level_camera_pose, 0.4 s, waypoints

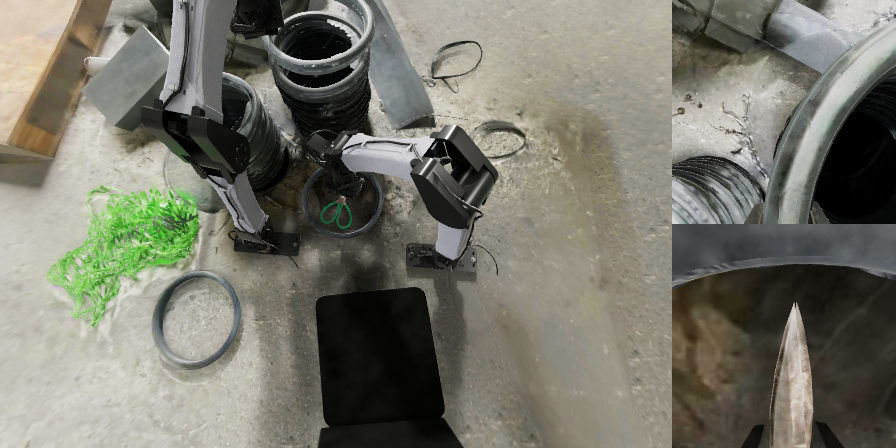R -3 703 252, 1 100 -1, 96 -1 -29, 28. L -177 412 533, -10 84 53, 99 2 16, 23. Camera 717, -4 98 21, 100 4 0
R499676313501600499596499471028 L456603383490584553599502516023

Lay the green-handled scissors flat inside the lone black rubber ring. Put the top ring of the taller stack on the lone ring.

R499673313501600499596499471048 L456603383490584553599502516000
